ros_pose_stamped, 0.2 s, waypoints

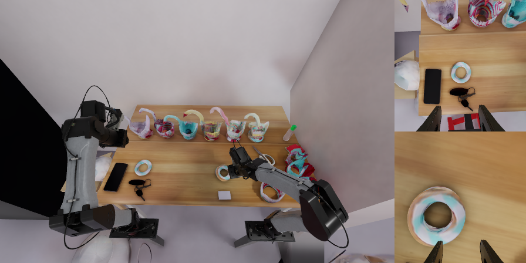R 268 -170 73, 40 9 -91, 25 -97 1, 45. L 278 349 318, 46 -2 -89, -3 -100 1, 45. Camera -120 24 881, 63 1 -78, 2 -100 1
right_pose: {position: {x: 0.2684, y: -0.1700, z: 0.0726}, orientation: {x: -0.970, y: -0.123, z: -0.209, w: 0.022}}
right_gripper: {position: 0.0446}
left_pose: {position: {x: 0.2776, y: 0.3494, z: 0.3176}, orientation: {x: 0.971, y: -0.015, z: 0.237, w: 0.008}}
left_gripper: {position: 0.0454}

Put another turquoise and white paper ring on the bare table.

right_pose: {position: {x: 0.2680, y: -0.1700, z: 0.0648}, orientation: {x: -0.971, y: -0.124, z: -0.203, w: 0.022}}
right_gripper: {position: 0.0443}
left_pose: {position: {x: 0.2765, y: 0.3485, z: 0.3192}, orientation: {x: 0.971, y: -0.015, z: 0.239, w: 0.007}}
left_gripper: {position: 0.0459}
